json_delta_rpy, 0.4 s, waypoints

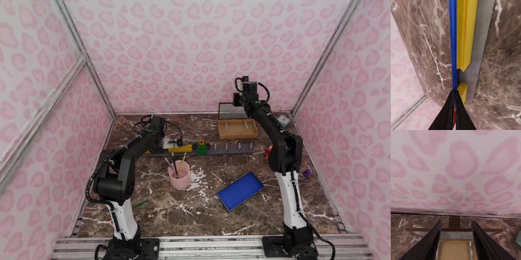R 677 -192 196, 87 1 -50, 2 -100 1, 55. L 447 235 76, 46 3 -89, -89 -2 -46, 5. Camera -117 58 883, 63 0 -77, -1 -100 -1

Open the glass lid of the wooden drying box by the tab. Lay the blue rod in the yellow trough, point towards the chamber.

{"right": {"position": {"x": -4.5, "y": 1.9, "z": 10.1}, "rotation": {"roll": 0.3, "pitch": -0.2, "yaw": 0.4}, "grip": 0.60}, "left": {"position": {"x": 4.1, "y": 0.0, "z": -7.5}, "rotation": {"roll": 0.0, "pitch": -0.9, "yaw": 0.2}, "grip": 0.00}}
